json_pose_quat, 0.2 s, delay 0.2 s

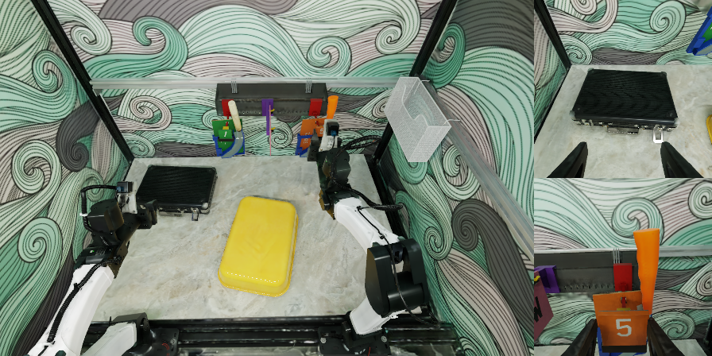R 509 -232 368, 99 0 12, 1 -100 -2, 42. L 338 325 231, 91 1 -42, 1 -100 -1, 63. Camera -126 -55 908, 64 0 -77, -1 -100 0
{"right": {"position": [0.509, -0.232, 0.368], "rotation": [0.008, -0.664, 0.004, -0.748], "gripper": 0.042}, "left": {"position": [0.338, 0.325, 0.231], "rotation": [0.005, -0.842, -0.001, -0.539], "gripper": 0.063}}

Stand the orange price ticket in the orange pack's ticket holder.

{"right": {"position": [0.528, -0.232, 0.361], "rotation": [0.008, -0.663, -0.001, -0.748], "gripper": 0.000}, "left": {"rotation": [0.005, -0.843, -0.001, -0.538], "gripper": 0.064}}
